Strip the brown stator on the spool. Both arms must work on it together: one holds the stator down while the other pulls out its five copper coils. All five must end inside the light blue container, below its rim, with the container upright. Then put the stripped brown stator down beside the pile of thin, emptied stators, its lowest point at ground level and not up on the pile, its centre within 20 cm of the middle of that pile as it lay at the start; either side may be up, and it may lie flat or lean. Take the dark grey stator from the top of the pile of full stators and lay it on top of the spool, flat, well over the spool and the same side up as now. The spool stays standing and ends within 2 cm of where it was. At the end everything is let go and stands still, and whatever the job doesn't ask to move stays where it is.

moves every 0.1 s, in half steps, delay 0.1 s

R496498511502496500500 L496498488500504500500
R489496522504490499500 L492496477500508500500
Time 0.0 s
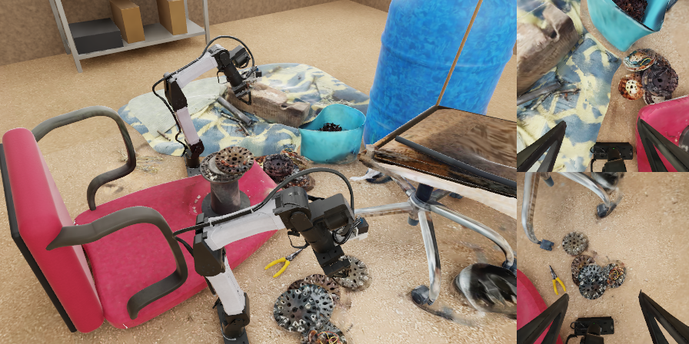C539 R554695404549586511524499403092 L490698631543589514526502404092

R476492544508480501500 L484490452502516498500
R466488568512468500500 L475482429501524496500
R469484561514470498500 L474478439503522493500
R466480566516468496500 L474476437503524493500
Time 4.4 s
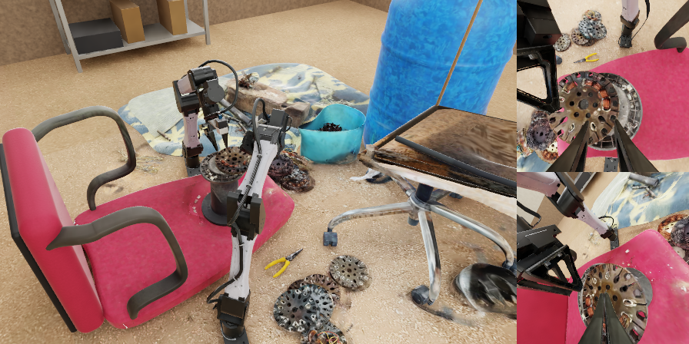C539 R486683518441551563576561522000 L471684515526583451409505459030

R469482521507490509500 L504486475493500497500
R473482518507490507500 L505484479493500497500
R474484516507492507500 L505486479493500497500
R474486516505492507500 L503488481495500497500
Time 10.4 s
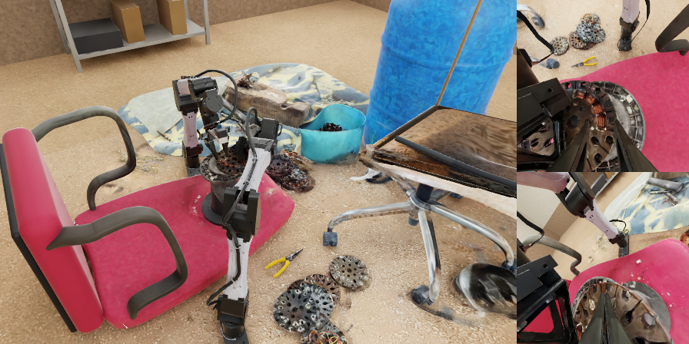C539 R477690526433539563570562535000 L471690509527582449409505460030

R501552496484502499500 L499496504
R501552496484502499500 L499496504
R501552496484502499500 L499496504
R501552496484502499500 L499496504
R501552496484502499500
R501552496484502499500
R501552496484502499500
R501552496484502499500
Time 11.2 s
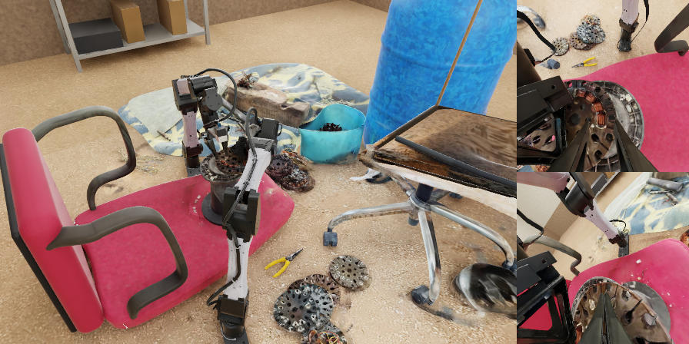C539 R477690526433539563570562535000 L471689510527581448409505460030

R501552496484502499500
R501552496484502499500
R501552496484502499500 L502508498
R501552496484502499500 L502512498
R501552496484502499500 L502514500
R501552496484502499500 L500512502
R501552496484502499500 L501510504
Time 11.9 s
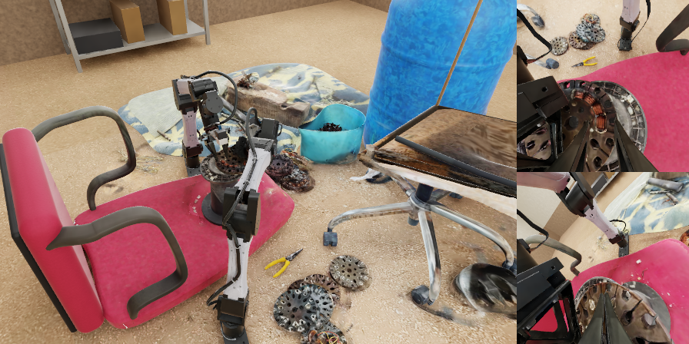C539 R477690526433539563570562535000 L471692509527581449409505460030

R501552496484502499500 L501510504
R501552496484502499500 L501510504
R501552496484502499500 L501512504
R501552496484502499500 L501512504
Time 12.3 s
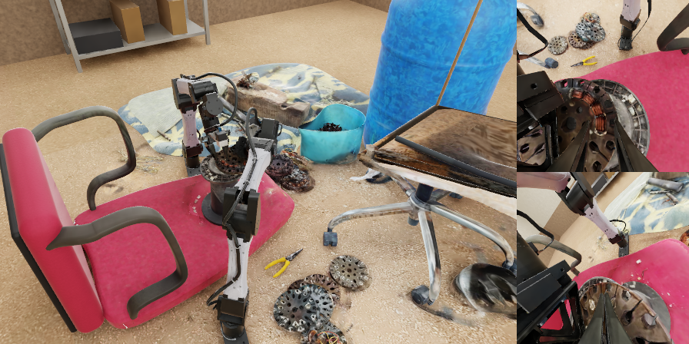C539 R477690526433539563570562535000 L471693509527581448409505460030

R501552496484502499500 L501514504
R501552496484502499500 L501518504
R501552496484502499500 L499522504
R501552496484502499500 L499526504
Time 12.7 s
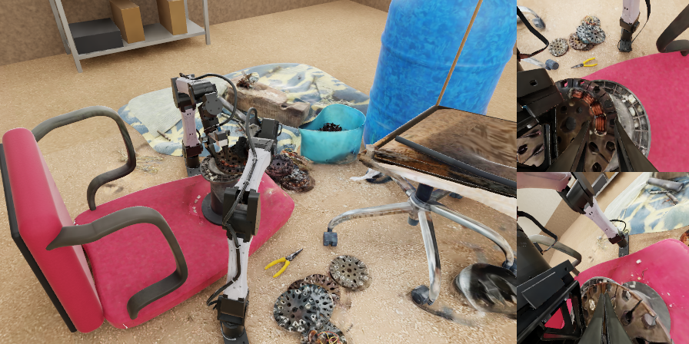C539 R477690526433539563570562535000 L471694509528579446409505460030

R501552496484502499500 L499530504507500503500
R501552496486502498500 L500500500500500500500
R501552496484502499500
R501552496484502499500
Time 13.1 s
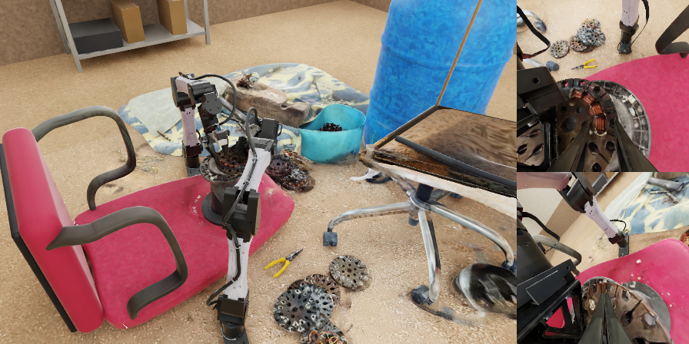C539 R477690526433539563570562535000 L471694509529578445409505460030

R501552496484502499500
R501552496484502499500 L500500500500500500470
R501552496484502499500 L500500500500500500470
R501552496486502498500 L500502500500500500486
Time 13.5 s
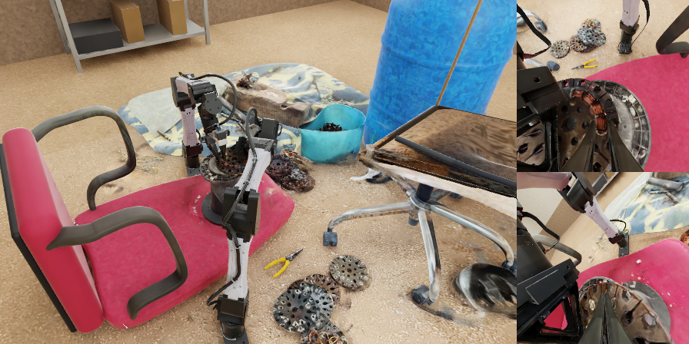C539 R477690526433539563570562535000 L471694510529578445409506459014

R501552496484502499500 L500502500500500500486
R501552496484502499500 L500502500500500500486
R501552496484502499500 L500494498
R501552496484502499500 L500486498
R501552496484502499500 L499472496
R502552498486502498500 L501460494
R502552498486504498500 L503466491
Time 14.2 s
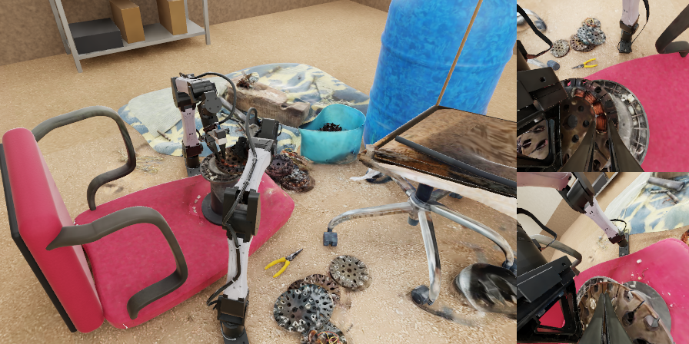C539 R477690525433539563570562535000 L471691510529579446409506459014

R501552496484504499500 L504484487
R501554496484504499500 L504502489
R501554496484504499500 L503508491
R501554496484504499500 L503504491
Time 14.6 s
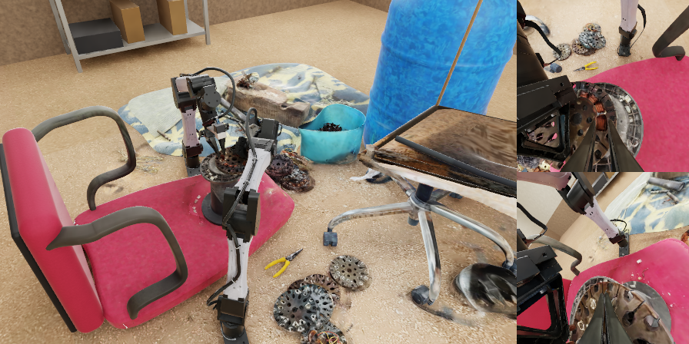C539 R477690525433539563570562535000 L471688510530578445409506459014

R502554498482504499500 L503502491
R502554498482504499500 L503502491
R504552497484504499500 L503502491
R504552497484504499500 L503504491
R502552498484504499500 L503504491
R502552498484504499500 L501504494
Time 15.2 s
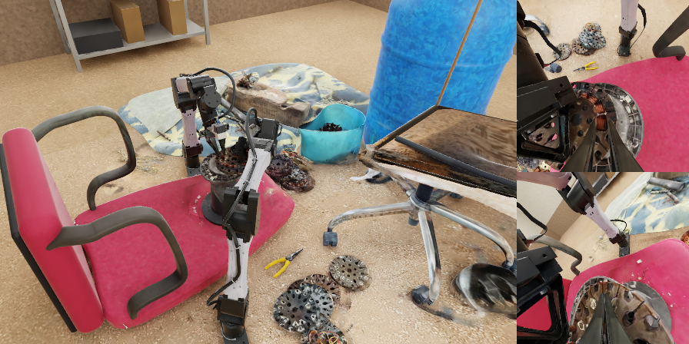C539 R477690525433539563570562536000 L471688510530578445409506459014

R502554498484504499500 L501502494
R502554498482504499500 L501502494
R502554498482504499500 L501502494
R502552498484504499500 L501502494
R504552497484504499500 L501502494
R504554497484504499500 L501502494
R502554498484504499500 L501502494
R502554498482504499500
R504554497482504499500
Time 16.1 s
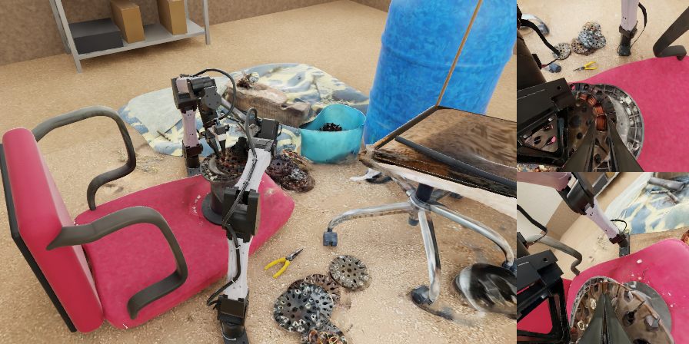C539 R477690525433539563570562536000 L471688509529578445409506459014

R504552497484504499500
R502552498484504499500
R502552498484504499500
R504554497484504499500
R504554497482504499500 L496496515
R504554497482504499500 L492492530498498500490
R504552497484504499500 L487486557498494498490
R502552498484504499500 L480480582496492499490
R502552498484504499500 L479476588493490497490
R504554497484504499500 L486478593494488499490
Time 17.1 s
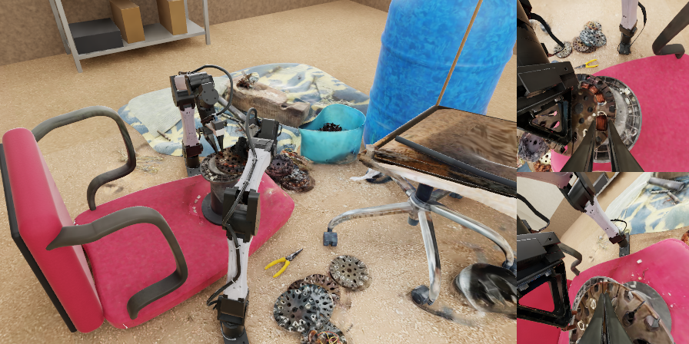C539 R477690525433539563570562536000 L469686515531577444409506458014

R504554497482504499500 L495488596498484498490
R504554497482504499500 L498494593498482500490
R504552497484504499500 L505496594498478498490
R502552498484504499500 L509496596498474498490
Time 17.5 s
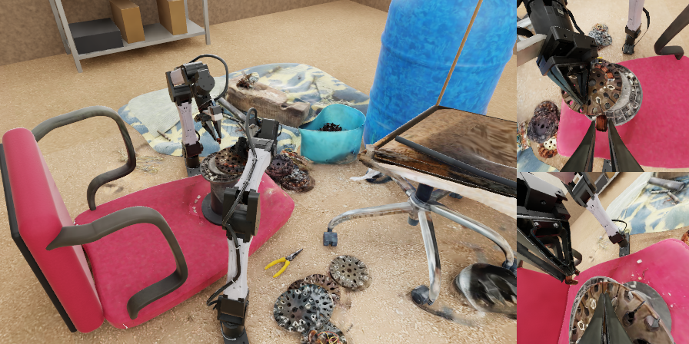C539 R477690525433539563570562536000 L467682529536575444413505451014

R504552497484504499500 L513500595498472498490
R504552497484504499500 L519502594498470498490
R502552498484504499500 L525506595500466498490
R502554498484504499500 L525508583500468500490
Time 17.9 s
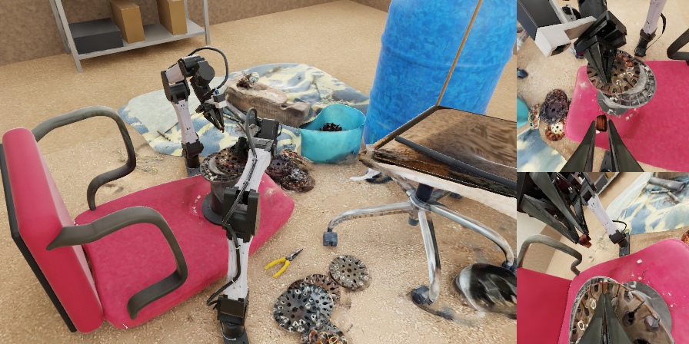C539 R477690525433539563570562536000 L470680544545572448421505439014

R504554497482504499500 L529510581500464500490
R502554498482504499500 L535514582500462500490
R504552497484504499500 L529514570500466500490
R504552497484504499500 L533514570500466500490
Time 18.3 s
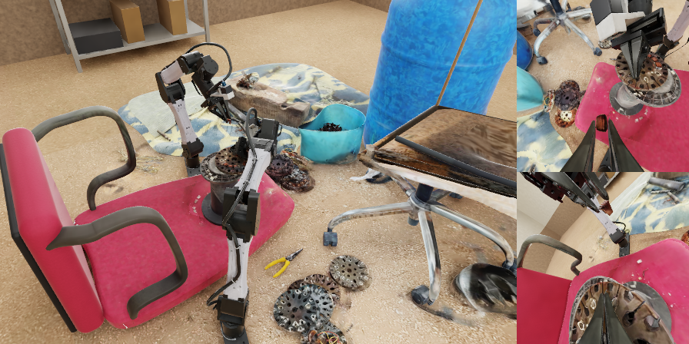C539 R477690525433539563570562536000 L475679557556571456435505425014

R504552497484504499500 L542516572500462498490
R504552497484504499500 L536516559500468500490
R502552498484504499500 L539516559500468498490
R502554498484504499500 L546514562497464496490
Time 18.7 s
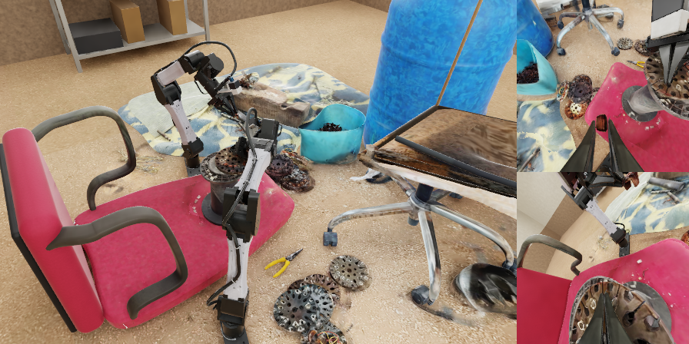C539 R477690525433539563570562536000 L481680567564570467450505413014

R504554497482504499500 L541516556498468498490
R504554497482504499500 L543518558500468498490
R504552497484504499500 L552520559500468498490
R502552498484504499500 L553522556500468498490
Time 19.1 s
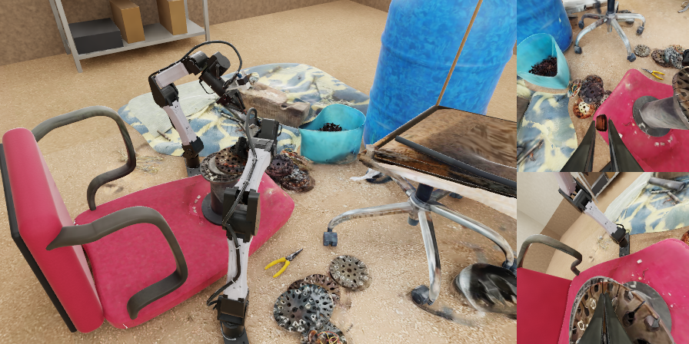C539 R477690525433539563570562536000 L490680576571567479467505406014

R504552497484504499500 L557526556500470500490
R504554497484504499500 L562530557500470500490
R504552497484504499500 L563530557500472500490
R504554497482504499500 L563534555500474502490
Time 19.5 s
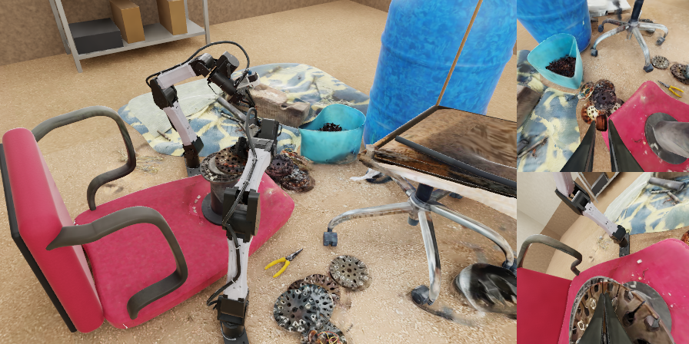C539 R477690525433539563570562536000 L500681584576564490484504401014

R502554498482504499500 L565534555500474502490
R504552497484504499500 L565534555500476500490
R504552497484504499500 L567536552500478500490
R502552498484504499500 L567538552500480500490
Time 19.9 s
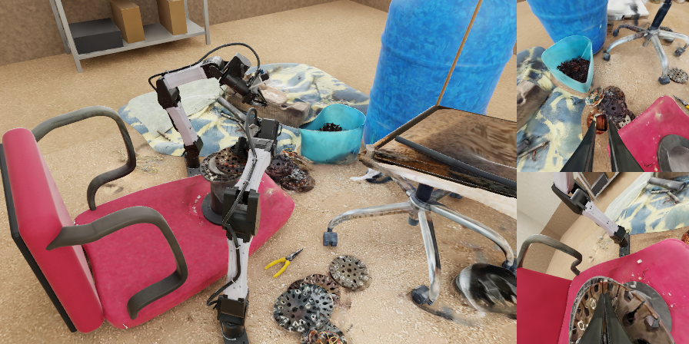C539 R477690525433539563570562536000 L512684592578562500497504400014

R502552498484504499500 L567538550500480502490
R504554497484504499500 L566540548500482502490
R504554497482504499500 L568538548500482500490
R504554497482504499500 L566532548500484498490
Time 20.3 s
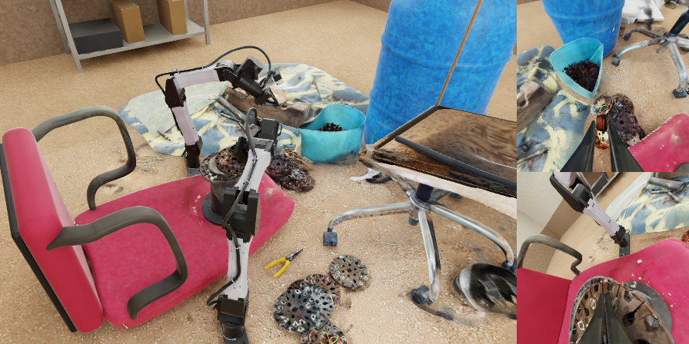C539 R477690525433539563570562536000 L525688599579561508507503400014

R504552497484504499500 L566532548500484500490
R504552499484504499500 L568530548502486498490
R504552497484504499500 L572520546501486496490
R504552497484504499500 L572512546501486494490
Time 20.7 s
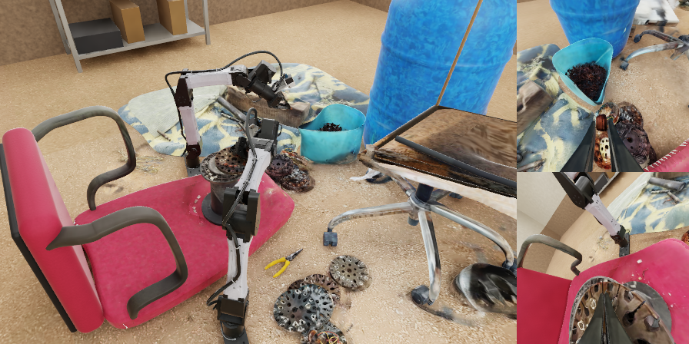C539 R477690525433539563570562536000 L537694605578561513514503401014

R504552497484504499500 L572510546501486492490
R504552497484504499500 L572512546501488492490
R504552497484504499500 L572516546501488494490
R504554497484504499500 L574516545501488494490
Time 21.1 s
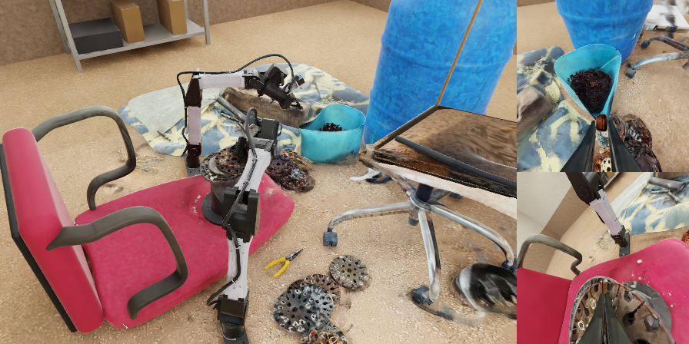C539 R477690525433539563570562536000 L550697611579558518520503402014

R504554497482504499500 L572516546501488492490
R504554497482504499500 L572516546501490492490
R504552497484504499500 L572518546501490494490
R504552499484504499500 L574518543501490494490
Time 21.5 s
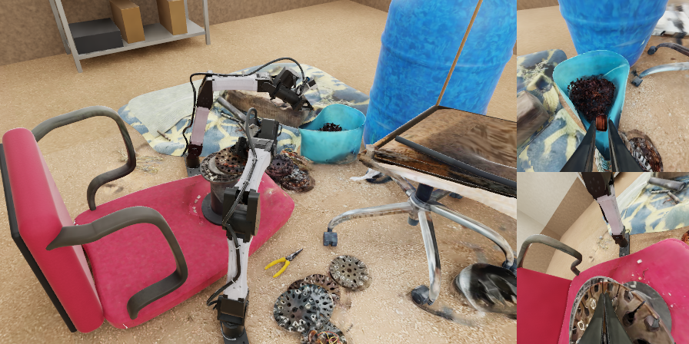C539 R477690525433539563570562536000 L563701616580556522524503403014

R504552497484504499500 L574520543501490494490
R504552497484504499500 L575522543501490492490
R504552497484504499500 L574520545501490492490
R504552497484504499500 L565520542501492494490
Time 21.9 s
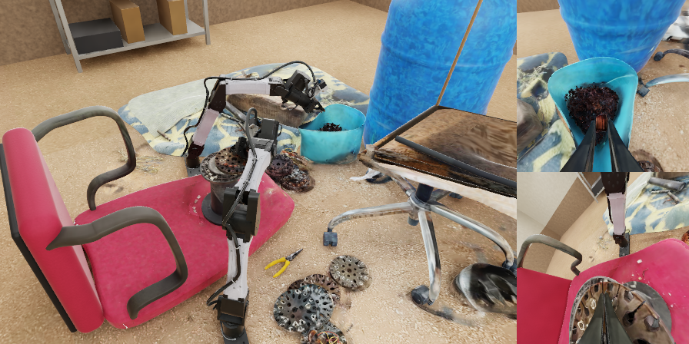C539 R477690525433539563570562536000 L576706620581554525528502404014

R502552498484504499500 L555518540501492494490
R504554497484504499500 L544512534501494496490
R504554497482504499500 L537510531499494496490
R504554497482504499500 L529508528499494496490
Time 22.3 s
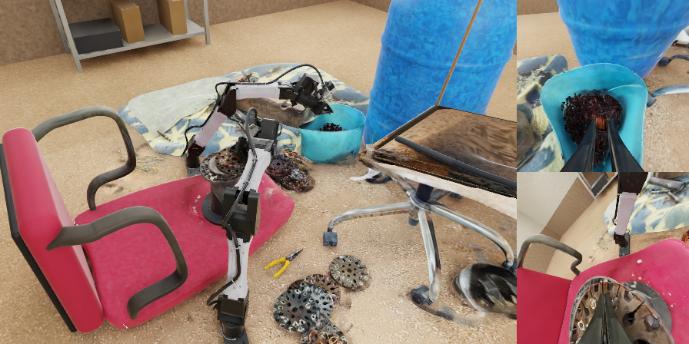C539 R477690525433539563570562536000 L586709624582551527530502405014

R504552497484504499500 L520510527
R504552499484504499500 L516512526
R504552497484504499500 L514512526
R504552497484504499500 L514512524
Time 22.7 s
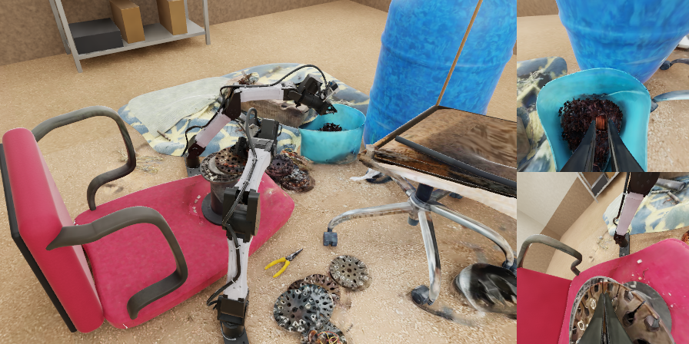C539 R477690525433539563570562536000 L590710625582550527531501405014

R504552497484504499500 L514514524
R504552497484504499500 L514514524500496500490
R504552497484504499500 L507512521
R504554497484504499500 L503510520
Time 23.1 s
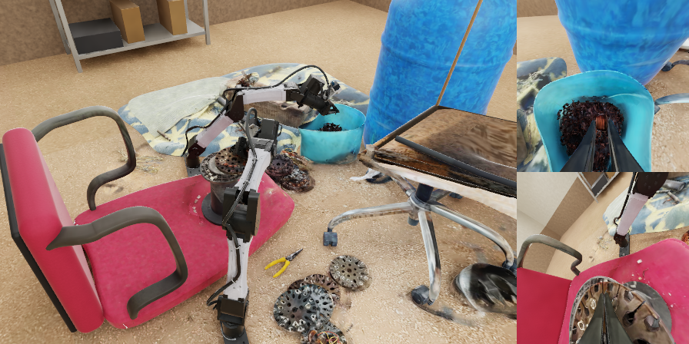C539 R477690525433539563570562536000 L593711626582550528532501405014

R504554497482504499500 L501506520
R504554497482504499500 L499506518
R504552497484504499500 L499508518
R504552499484504499500 L499510518
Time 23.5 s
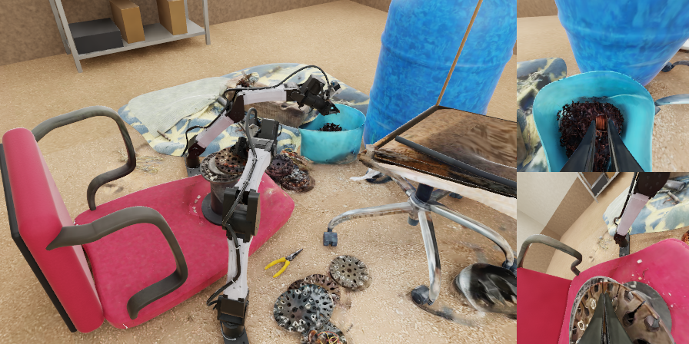C539 R477690525433539563570562536000 L593710626582549528532501405014

R504552497484504499500 L499510518
R504552497484504499500 L499510518
R502552498484504499500 L499510518
R502552498484504499500 L499508516
R504554497484504499500 L500506510
R504554497482504499500 L499502504
R504554497482504499500
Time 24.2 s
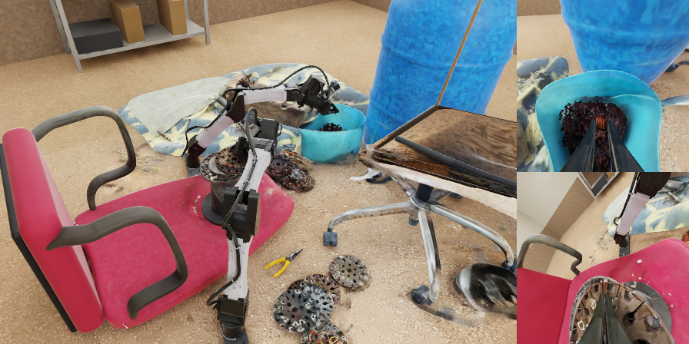C539 R477690525433539563570562536000 L593712629582550529533501406014

R504552497484504499500
R504552499484504499500
R504552497484504499500 L502512502500498502490
R504552497484504499500 L504524501
R504552497484504499500 L509554505497496509490
R504554497484504499500 L513580506496496511490
R504552497484504499500 L513582506496496513490
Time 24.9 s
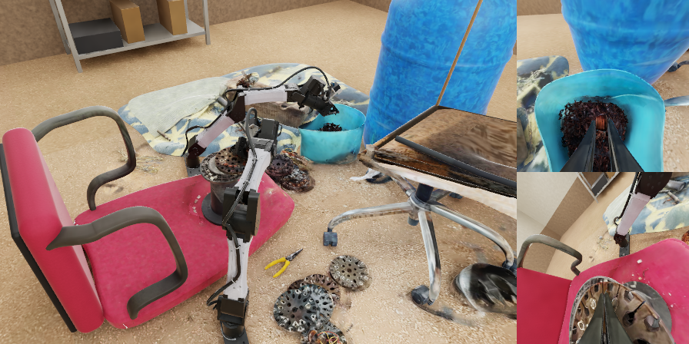C539 R477690525433539563570562536000 L594715629581551530534501406014

R504554497482504499500 L513584506496494513490
R504554497482504499500 L511576508496494511490
R504552497484504499500 L511568508495494509490
R504552499484504499500 L511560508497494507490
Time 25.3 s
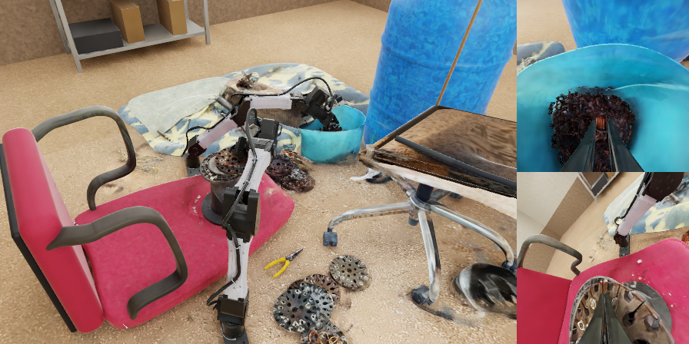C539 R477690525433539563570562536000 L596730630576558530536502407014

R504552497484504499500 L509548509497494505490
R504552497484504499500 L509538507499496504490
R504552497484504499500 L507530505498496502490
R504552497484504499500 L507524505498496502490
